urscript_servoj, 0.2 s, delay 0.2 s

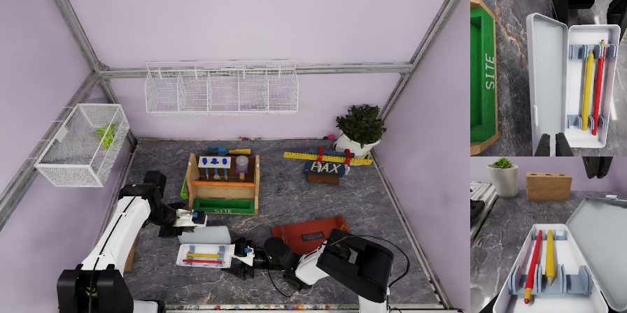R joints 57 113 32 65 -25 -9, 182 102 59, 13 96 -25, 99 -12 7, 67. L joints 0 83 66 -71 30 97, 246 217 140, 1 -51 -86, -99 12 -8, 4. Camera -60 60 872, 64 1 -77, 0 -100 -2
servoj([0.9927, 1.9809, 0.5621, 1.1409, -0.4439, -0.1589]) # right
rq_move(64) # right
servoj([-0.0038, 1.4481, 1.1459, -1.2467, 0.5298, 1.6955]) # left
rq_move(243) # left

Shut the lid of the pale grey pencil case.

rq_move(113) # right
servoj([-0.0189, 1.6609, 1.3060, -1.2086, 0.5883, 1.6915]) # left
rq_move(244) # left
